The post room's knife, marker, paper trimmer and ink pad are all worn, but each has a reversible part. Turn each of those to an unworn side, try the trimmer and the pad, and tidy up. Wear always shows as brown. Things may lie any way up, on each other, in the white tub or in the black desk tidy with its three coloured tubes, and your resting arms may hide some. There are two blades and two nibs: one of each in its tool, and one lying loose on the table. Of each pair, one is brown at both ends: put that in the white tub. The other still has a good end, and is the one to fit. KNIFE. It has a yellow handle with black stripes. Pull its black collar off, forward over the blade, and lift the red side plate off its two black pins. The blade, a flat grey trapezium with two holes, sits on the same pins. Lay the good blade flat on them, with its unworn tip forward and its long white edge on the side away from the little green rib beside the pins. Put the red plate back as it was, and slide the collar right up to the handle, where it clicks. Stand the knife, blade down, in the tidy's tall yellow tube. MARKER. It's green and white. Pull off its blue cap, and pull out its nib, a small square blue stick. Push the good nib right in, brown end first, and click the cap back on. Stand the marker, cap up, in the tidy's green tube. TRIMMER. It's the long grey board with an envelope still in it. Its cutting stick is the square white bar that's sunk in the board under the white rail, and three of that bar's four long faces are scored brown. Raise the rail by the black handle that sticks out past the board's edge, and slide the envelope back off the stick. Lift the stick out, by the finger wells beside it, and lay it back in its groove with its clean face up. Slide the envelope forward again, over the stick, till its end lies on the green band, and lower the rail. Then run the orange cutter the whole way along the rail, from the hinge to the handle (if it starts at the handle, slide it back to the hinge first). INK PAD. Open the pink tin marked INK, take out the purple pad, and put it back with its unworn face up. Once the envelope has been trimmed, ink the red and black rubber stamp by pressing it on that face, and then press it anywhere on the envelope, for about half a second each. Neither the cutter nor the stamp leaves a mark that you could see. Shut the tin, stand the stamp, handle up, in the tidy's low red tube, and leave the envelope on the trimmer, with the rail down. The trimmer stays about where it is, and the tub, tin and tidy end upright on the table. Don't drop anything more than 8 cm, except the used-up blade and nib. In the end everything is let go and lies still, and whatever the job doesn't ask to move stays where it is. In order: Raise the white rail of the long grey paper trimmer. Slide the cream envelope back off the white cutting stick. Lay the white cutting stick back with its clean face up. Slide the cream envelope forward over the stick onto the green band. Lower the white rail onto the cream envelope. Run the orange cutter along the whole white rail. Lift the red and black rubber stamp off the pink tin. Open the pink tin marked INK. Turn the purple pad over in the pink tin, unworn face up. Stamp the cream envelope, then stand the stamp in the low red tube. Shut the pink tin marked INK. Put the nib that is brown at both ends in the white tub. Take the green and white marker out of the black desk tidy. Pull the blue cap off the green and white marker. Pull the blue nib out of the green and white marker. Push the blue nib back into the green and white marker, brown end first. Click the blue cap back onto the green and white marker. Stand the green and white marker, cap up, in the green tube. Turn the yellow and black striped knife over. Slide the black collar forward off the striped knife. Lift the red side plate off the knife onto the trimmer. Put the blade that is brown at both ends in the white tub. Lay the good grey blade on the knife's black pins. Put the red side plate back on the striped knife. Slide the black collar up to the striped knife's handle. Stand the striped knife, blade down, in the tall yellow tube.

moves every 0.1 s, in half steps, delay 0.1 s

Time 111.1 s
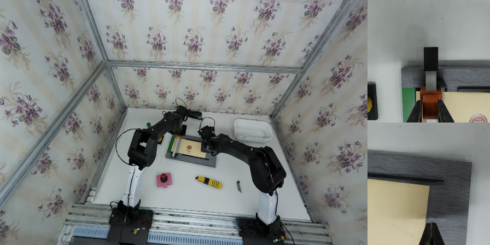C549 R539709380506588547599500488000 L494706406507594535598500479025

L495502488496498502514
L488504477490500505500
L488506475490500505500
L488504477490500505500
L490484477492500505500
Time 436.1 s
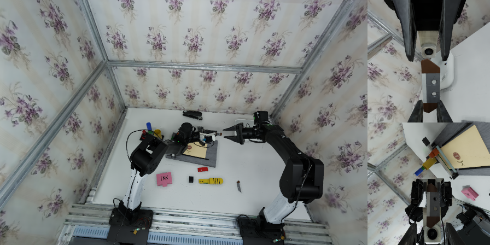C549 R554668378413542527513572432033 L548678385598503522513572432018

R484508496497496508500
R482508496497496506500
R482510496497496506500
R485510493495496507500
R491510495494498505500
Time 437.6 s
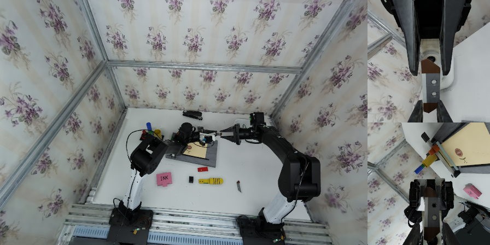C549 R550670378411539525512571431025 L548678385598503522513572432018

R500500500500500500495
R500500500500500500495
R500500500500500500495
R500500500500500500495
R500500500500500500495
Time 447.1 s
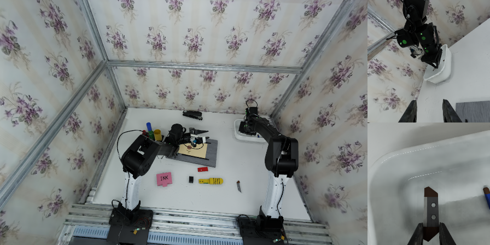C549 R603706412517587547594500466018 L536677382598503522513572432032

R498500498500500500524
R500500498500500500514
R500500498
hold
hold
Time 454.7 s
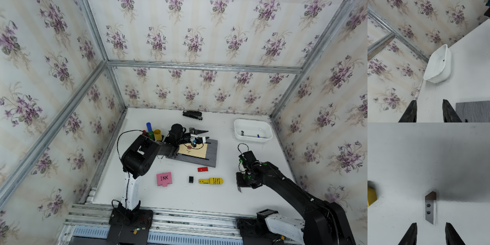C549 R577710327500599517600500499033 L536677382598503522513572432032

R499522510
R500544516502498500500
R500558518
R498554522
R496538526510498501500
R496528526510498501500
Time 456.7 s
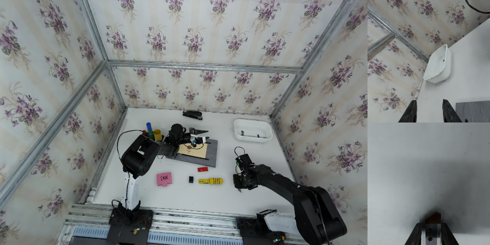C549 R577721329500599516600500500022 L536677382598503522513572432032

R502506504502500498495
R502506504502500498495
R504506502502500498495
R504506502502500498495
R504498502502500498508
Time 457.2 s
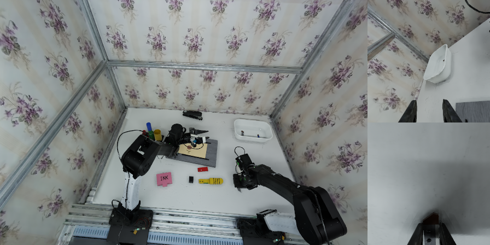C549 R577721329500599517600500500018 L536677382598503522513572432032

R504490502
R504484502
R504476502
R504460502
R504444502
R503446506
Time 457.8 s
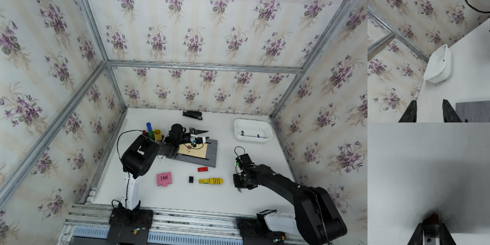C549 R577720329500599516600500500018 L536677382598503522513572432032

R504458504
R506476495
R506480495
R506480499
R504478502
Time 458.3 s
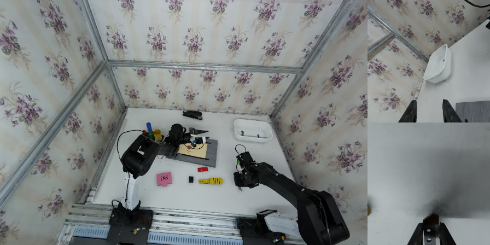C549 R577716329500599516600500500019 L536677382598503522513572432032

R504480504
R502486504
R504496502
R502500500
hold
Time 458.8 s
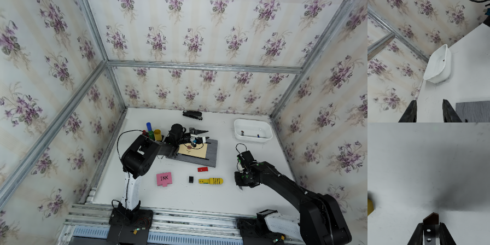C549 R577714330500598517600499500019 L536677382598503522513572432032

hold
hold
R489488513502502516500 L500500498461498492500
R480474524505506532500 L500500498422498481500
R469464533506508544500 L500500498389496474500
R459460534507506552500 L500500498373496470500
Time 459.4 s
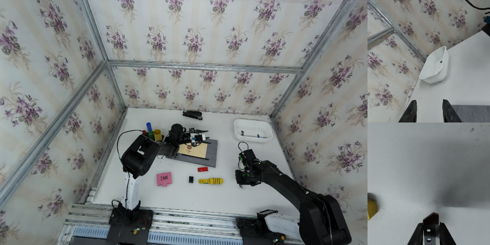C549 R577712332496598519600505497019 L536677382598503522516557419032

R451458533509504555500 L500500498364496469500
R449456533509504557500 L500500498360496467500
R445452535512504559500 L500500498358496467500
R443448540512504561500 L500500498356496467500
R444446544512506561500 L500500498356496467500
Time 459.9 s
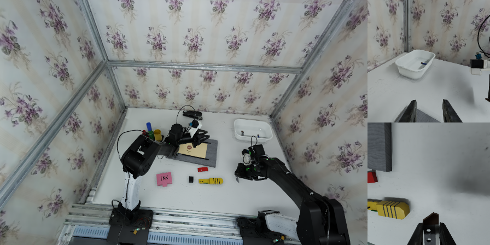C549 R572705338470592524594533492019 L536677382597504522522478405032

R446446543512506561500 L500500498356496467500
R446448543512508561500 L500500498356496467500
R448448543510508563500 L500500498356496467500
R448448543510508563500 L500500498356496467500
R450448541508506564500 L500500498356496467500
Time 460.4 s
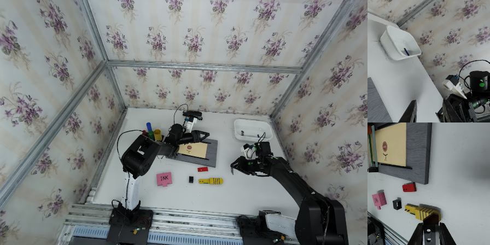C549 R565697345445577533579561489019 L536677382597504522513411456032

R449448539508506564500 L501496468397506476500
R451450537508506564500 L500492438438514486500
R462466524505502550500 L500488440471514491500
R468466521506502546500 L503464425493520491500
R472466523506502544500 L508442413507526487500
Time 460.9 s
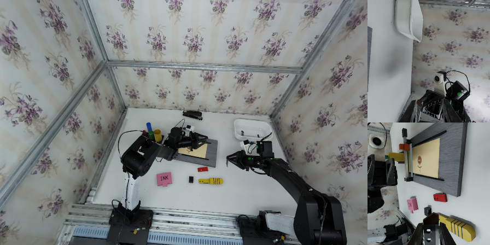C549 R559689352428556541557582488019 L534683377598508519506401511032

R472466521506502544500 L507438401513530487500
R468460525507502548500 L506442397515530487500
R468458525509502547500 L503448403515528489500
R470460523508500543500 L502454419513524489500
R470456523510500543500 L501456446513518491500
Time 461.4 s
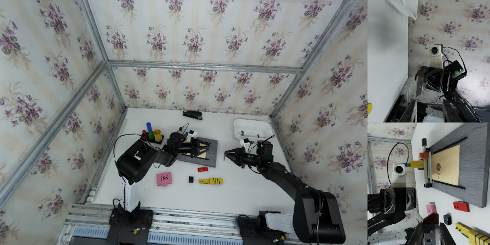C549 R556685357420538547536592487019 L535679362600504505504401510032

R468452519512498541500 L501460468511512491500
R467456515512498539500 L500466478509508493500
R475462508511496529500 L500468482509506493500
R478464506513496527500 L500470484509504493500
R480466502512496523500 L500470484509504493500
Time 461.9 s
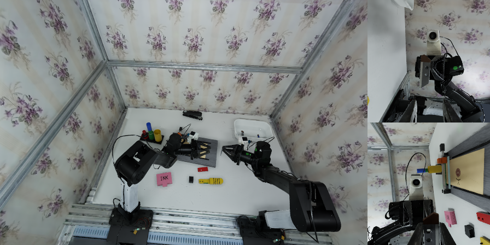C549 R552680362417520552517598489019 L535677358600502501502400508032

R480474500510494523500 L501472486507504493500
R480476500508494521500 L501480490506504495500
R482476500508496521500 L501492494
R482478498508496519500
R485482493507498515500
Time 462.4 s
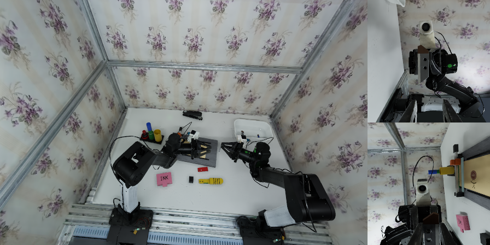C549 R550676365416509553505600492019 L535673356600499499499400504032

R491488493507498509500 L500504502
R493494491505498506500 L500504502
R495498492504498504500
R495502490 L500504502
R495504490 L500504502
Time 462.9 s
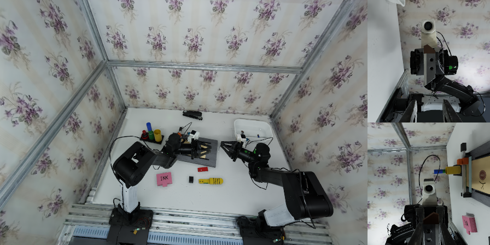C549 R549673365415504553501600494019 L535673356600499498499400504032

R495504492
R496502496
hold
hold
hold
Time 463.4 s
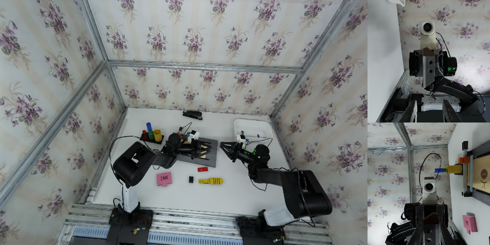C549 R549674364415502552500600495019 L535673356600499498499400504032

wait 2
L516502500
L530502501
L534502501500502500500
L537502507
L531504511
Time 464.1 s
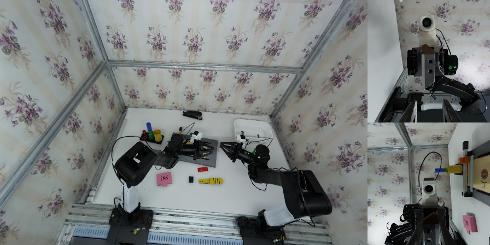C549 R549674364415502552500600495019 L539673354600499495499400503032

L527504513500496502500
L527504511
L521506512
L521506512
L521508512
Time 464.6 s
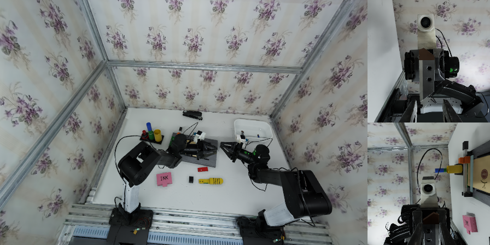C549 R549674364415502552500600495019 L543673354600498495499400503032

L523506512
L519506512
L513506511
L507506511
L507506511
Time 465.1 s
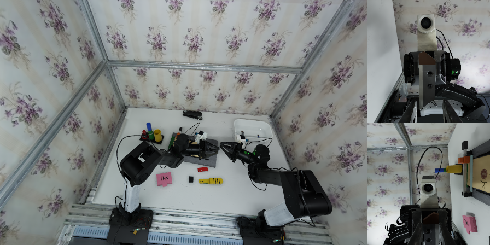C549 R549674364415502552500600495018 L545673354600499495499400503032

L507506511
L507506511
L505504510502498502495
L505502506502498500495
L502500502502500500495
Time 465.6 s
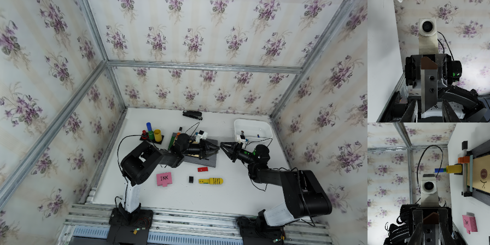C549 R549674364415503552500600495018 L546673356600499497499400503029

L500500500502500500495
L500498500502500500495
L500498500500500500495
L500498498500500500495
L500498498500500500495
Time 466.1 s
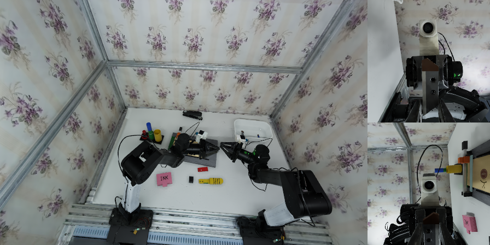C549 R549674364415503552500600495018 L546674356600500497500400502020

L500498498500500500495
L500496498500500498495
L500496500500500498495
L500496498500500498495
L500496498500500498508
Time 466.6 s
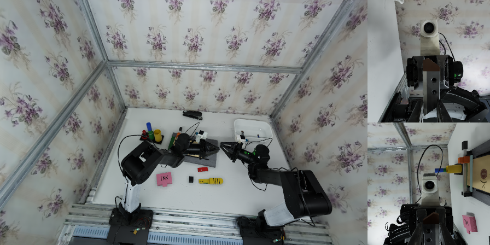C549 R549674364415503552500600495018 L546674356600500497500400503018

L500496498
L500496500
hold
hold
hold
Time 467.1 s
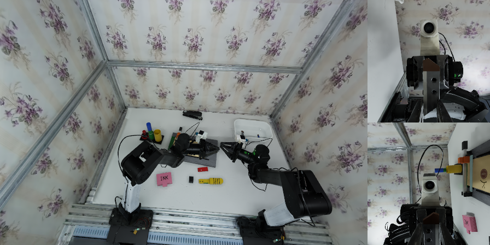C549 R549674364415503552500600495018 L546674356600500497500400503018

hold
hold
hold
R500500500500500500514
R500500500500500500514
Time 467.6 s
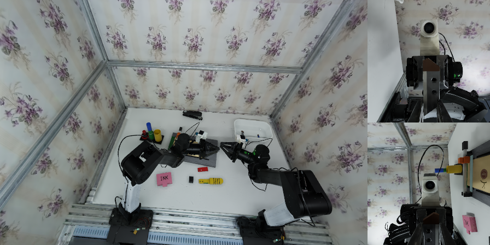C549 R549674364415502552500600495021 L546674356600499497500400503018

R500500500500500500509
L498506500
L498508502
L498508502
R517500488 L498508502
R532500481 L498508500
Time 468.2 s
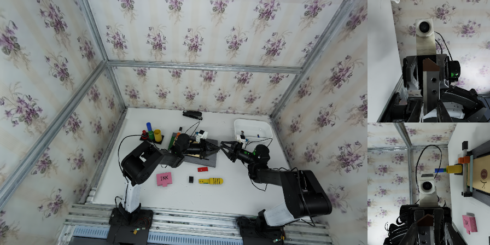C549 R549674364415502552500600495032 L546673356600498497498400502018

R540498474 L500506500
R532492479
R524486480
R520484482504496500500
R522486482
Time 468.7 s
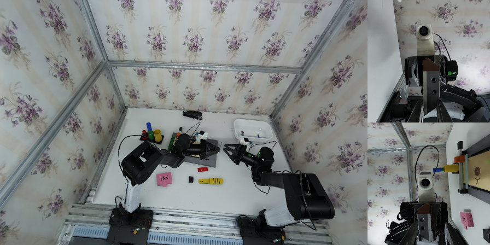C549 R554676361415503553500600493032 L546673355600499496499400503018

R521486484
R518488482
R519490484
R521488484
R515488487
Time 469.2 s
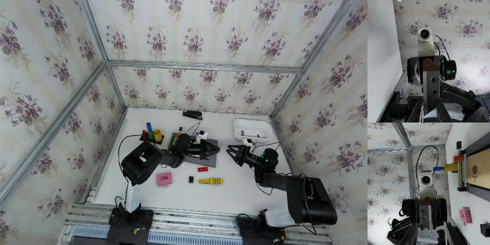C549 R557675359415503553499600493032 L547673355600499496499400503018

R511488489
R505488491
R505490493
R505488493
R506488495
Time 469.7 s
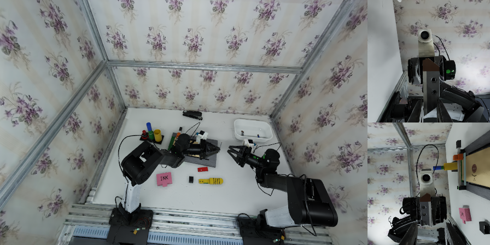C549 R558675358415503552499600493032 L546673355600499496499400503018

R504490496
R502494498
hold
hold
hold
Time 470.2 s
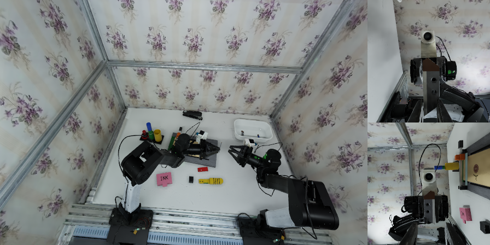C549 R559674357415503552500600494032 L546673355600499497499400503018

L493512493513508509500
L487524485524516516500
L480532480532524521500
L479528472538530522500
L481516466544534522500
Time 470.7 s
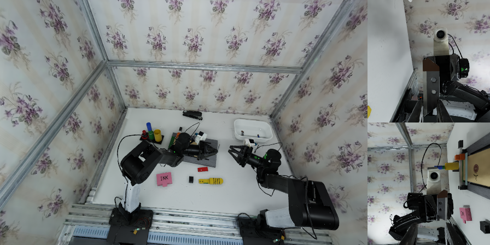C549 R559674357415503552500600494032 L544680355599509493509401495018

L482512463546536520500
L478516462544536522500
L476524460542536522500
L472528460540536524500
L472528458540538524500
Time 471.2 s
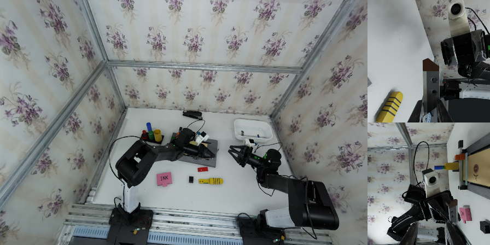C549 R559674357415503552500600494032 L541687352594528481521408467018

L470524461540538524500
L470524461540536524500
L468528461540534524500
L470532461538534524500
L470532461539532526500
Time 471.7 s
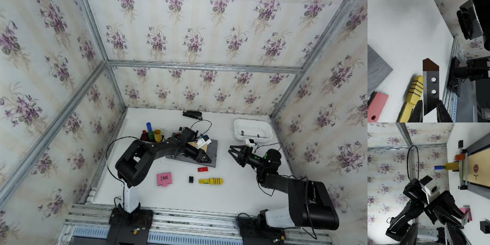C549 R559674357415503552500600494032 L536694348583548474526423442018

L474528462538534524500
L474528464539534526500
L475526468540532524500
L475526470540532524500
L475524470540532524500
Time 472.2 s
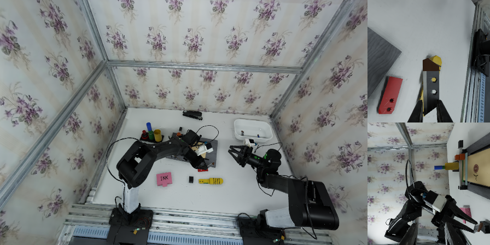C549 R559674357415503552500600494032 L531702343569568474524444421018

L473522472540530524500
L471520473540530524500
L469524473539530526500
L467528471539528526500
L467530471535526527500
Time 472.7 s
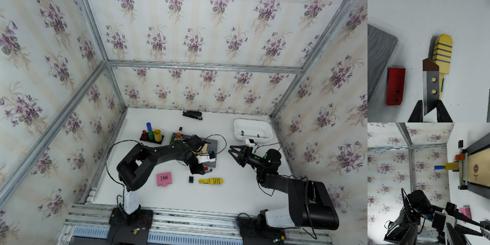C549 R559674357415503552500600494032 L528708339553583482515470406018

L469524475532524523500
L476514482528520519500
L483506488519514512500
L485502489515510509500
L487502487513510509500
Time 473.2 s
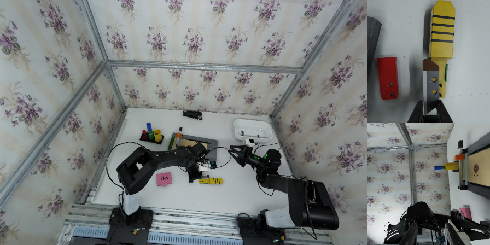C549 R559674357415503552500600494032 L523714336539592491504489401018

L489502485515510509500
L490502483515512509500
L490502483515512509500
L493498489511508505500
L497494492506504501500
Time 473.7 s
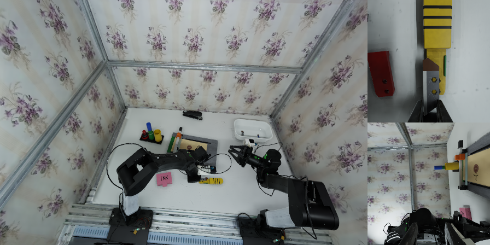C549 R559674357415503552500600494032 L521716335532595497498498400018

L499490492
L499488492
L499488490
L501488488
L501490490
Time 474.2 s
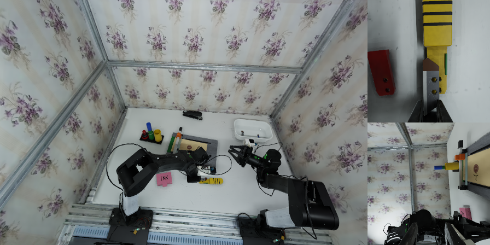C549 R559674357415503552500600494032 L521716335532595499498500400018

L501496492
L497500494
L497502494
L497502494
L498502496
L498502496
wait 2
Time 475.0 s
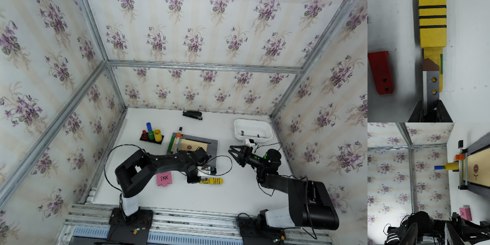C549 R559674357415503552500600494032 L521715334532595499497500400018

hold
L498504496500498496500
L497510494499494494500
L497510494501494494500
L508502503503494492500
L513496507505498491500
L513496507503498494500
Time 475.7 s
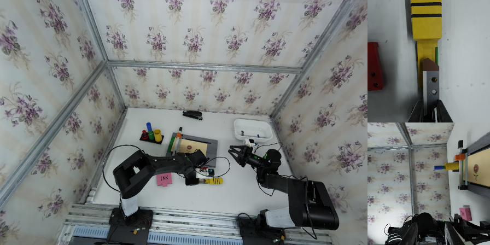C549 R559674357415503552500600494032 L519717332533595499499499400018

L511496507
L509498507
L509498507
L507498505
L504498504
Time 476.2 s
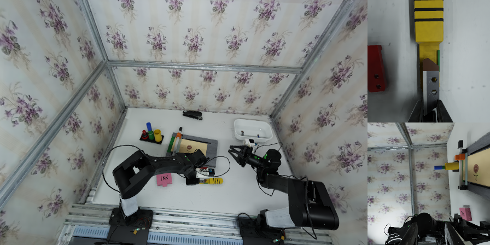C549 R559674357415503552500600494032 L520717333534594500500500400018

L502500504
L502500502
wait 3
L500506500500500502500
L500512498498502504500
L500514498
L500518500499500506500
L498524500497500506500
L498524500497500506500
